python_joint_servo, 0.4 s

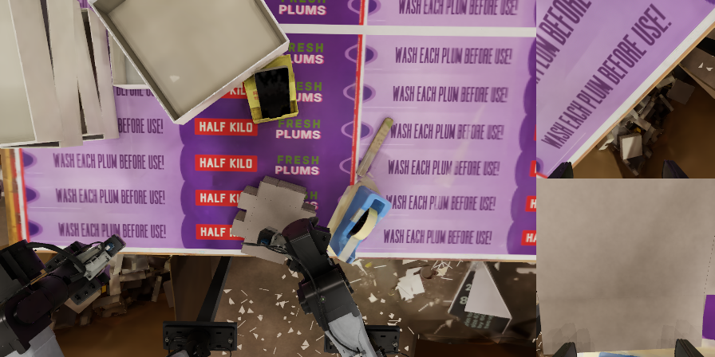R joints 29 110 92 -67 -2 -47, 335 -42 104, 7 7 -100, 97 -26 5, 59. L joints 32 108 107 -88 0 83, 297 415 177, 0 0 -100, -78 -63 0, 56. Camera 576 43 846, -14 0 -99, 2 -100 -1
right.servo_j([0.498, 1.923, 1.603, -1.161, -0.032, -0.813])
right.gripper.move(0.059)
left.servo_j([0.555, 1.892, 1.864, -1.541, -0.002, 1.444])
left.gripper.move(0.056)

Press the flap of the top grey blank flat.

right.servo_j([0.489, 1.974, 1.580, -1.150, -0.043, -0.820])
right.gripper.move(0.060)
